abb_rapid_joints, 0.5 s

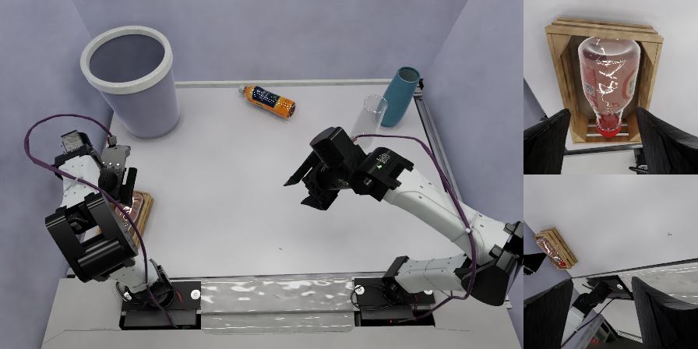R joints 47 72 72 -55 1 86, 199 -47 230, 40 38 -83, -51 -66 -55, 59. L joints 29 87 61 -52 8 36, 244 440 95, 26 -2 -97, -13 -99 -1, 66. Camera -171 49 956, 50 -1 -87, -2 -100 0
T_ROB_R: MoveAbsJ [47.0,72.3,72.4,-55.3,1.3,85.9], vmax, fine, tool0;
T_ROB_R: g_MoveTo 59.1;
T_ROB_L: MoveAbsJ [29.3,87.3,61.2,-51.6,8.3,36.2], vmax, fine, tool0;
T_ROB_L: g_MoveTo 65.7;

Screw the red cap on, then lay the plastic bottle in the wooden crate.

T_ROB_R: g_MoveTo 59.9;
T_ROB_L: MoveAbsJ [30.1,84.6,66.2,-60.9,8.5,37.5], vmax, fine, tool0;
T_ROB_L: g_MoveTo 65.2;
